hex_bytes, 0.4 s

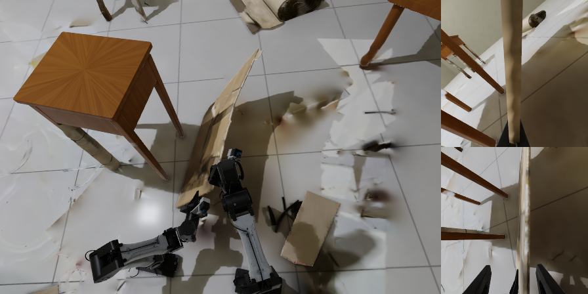R -90 907 351, -35 66 66, 81 57 -14, 50. L -193 1065 307, 16 10 98, 79 58 -19, 5. Camera 1267, -8 89 44, 100 9 0

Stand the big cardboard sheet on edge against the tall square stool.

7B39E67655FC7FB7307827E17AC8177FF7F879FFFF
